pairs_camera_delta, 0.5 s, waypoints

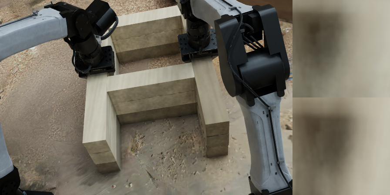R 149 -105 910, 15 46 87, 98 -16 -9, 53. L -128 -65 941, 15 46 88, 98 -16 -8, 55. Camera 754, -17 -63 -76

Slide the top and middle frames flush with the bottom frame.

R: position x=-1 y=-4 z=-4 rotation rx=-0.1 ry=+0.1 rz=+0.0 grip=+41 | L: position x=+0 y=+1 z=+0 rotation rx=+0.0 ry=+0.1 rz=+0.2 grip=+39
